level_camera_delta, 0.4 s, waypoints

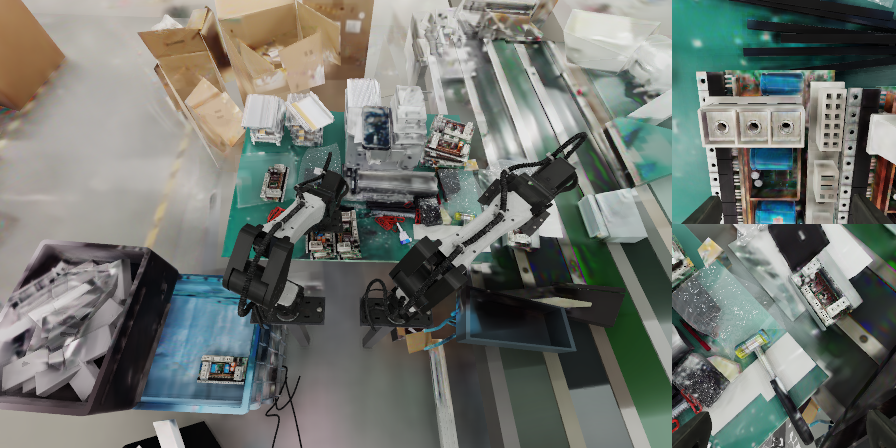R 453 665 391, 38 83 40, 72 0 -69, 94. L -26 844 422, -1 98 20, 100 0 7, 76. Camera 905, 2 89 46, 100 -2 0

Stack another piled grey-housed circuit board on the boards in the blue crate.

R500500500500500500501 L500503500499500500501
